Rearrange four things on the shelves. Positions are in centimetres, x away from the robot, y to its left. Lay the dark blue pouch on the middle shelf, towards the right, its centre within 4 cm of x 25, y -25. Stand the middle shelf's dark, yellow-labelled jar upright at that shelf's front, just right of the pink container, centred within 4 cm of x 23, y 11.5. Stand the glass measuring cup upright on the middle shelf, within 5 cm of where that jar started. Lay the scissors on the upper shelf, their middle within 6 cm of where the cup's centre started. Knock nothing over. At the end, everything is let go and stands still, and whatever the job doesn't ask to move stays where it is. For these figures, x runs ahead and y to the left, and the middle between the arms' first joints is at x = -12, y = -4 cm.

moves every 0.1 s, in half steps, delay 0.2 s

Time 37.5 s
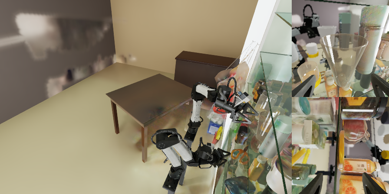C533 R631719415598506517506400500063 L638634410565502424424498435092

R497500514500494500500 L497522493510504503500
R497506510 L500518494507502502500
R498506505 L499510496
R498506501
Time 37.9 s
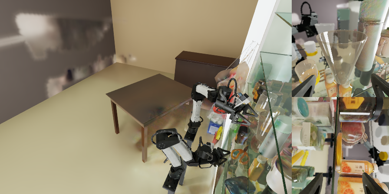C533 R630718416598504519504400500063 L638636409564505423423500436092

R497506499
R497506499
R497506499
R497506499
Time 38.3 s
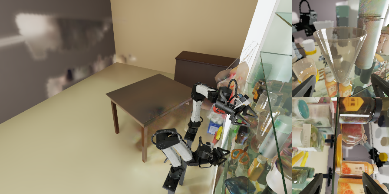C533 R630718417598504520504400500063 L638638408563507423422501437092

R497508499
R499508498
R499508498
R500506500
R499504498
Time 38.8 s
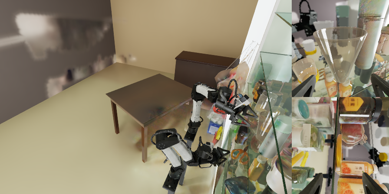C533 R630718417598504520504400500063 L638638408563507423422501437092

hold
hold
hold
hold
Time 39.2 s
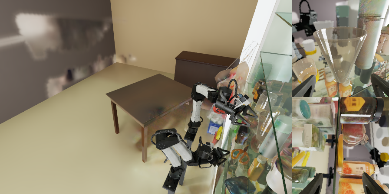C533 R630719417598505520505400500063 L638638408563507423422501437092

L515500490
L530502478
R517496500500490500500 L541502461
R535492502500480500500 L542502447
R551490510499480498500 L534496444497506499500
R558472523501484491500 L529492448496506500500
R548460529499488485500 L523486459493506498500
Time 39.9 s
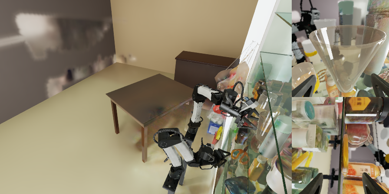C533 R631721417597509522509400499063 L644639404565509425424502435092

R540462525499492485500 L518486468493506498500
R527478515499496485500 L509484479495506498500
R520496507499498487500 L506480487495504498500
R514496503500500489500 L502480493495504498500
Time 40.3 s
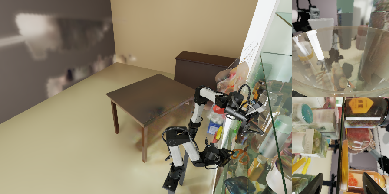C533 R639721419596510528510401500063 L648640397564510424424501435092

R508486503500500489500 L502488495
R505478502499500487492 L502496493497504499492
R503484503499500492492 L502500493499504498492
R503488503500500494485 L502500493499502498485
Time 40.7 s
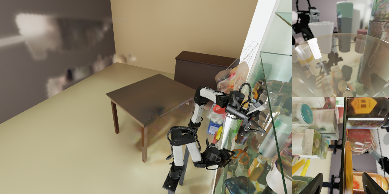C533 R640723419596509528509400500063 L649638397564508424423500436092

R503490503500500494485 L502500495499502498485
R503490503500500494485 L502500495499502498485
R503496501499500496485 L502500495499502498485
R502500499500500500485 L502500495499502498492
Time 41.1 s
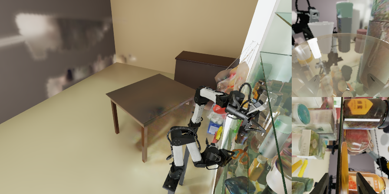C533 R640721420596506529506400500041 L649638397563507423423500436079

R502500499500500500485 L500500496499500498492
R502502499500500500485 L500500496499500498492
R502502499500500500486
R502500499500500500489
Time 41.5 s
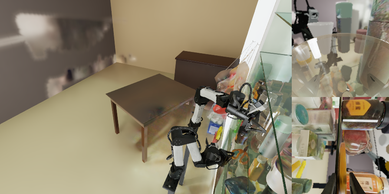C533 R641720420596505529505400500022 L649638396563507423422500437079

R500498500500500500491
R500500500500500500495
R500500500500500500495
R499488509500500500495 L500488500
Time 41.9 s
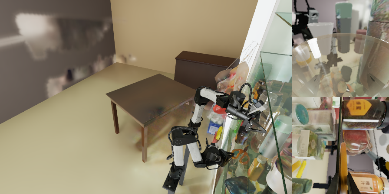C533 R641721420596505529505400500013 L649638396563507423422500437079

R496476519 L500478500
R495466526 L500464500
R497458525 L498454507
R502466512 L496456519
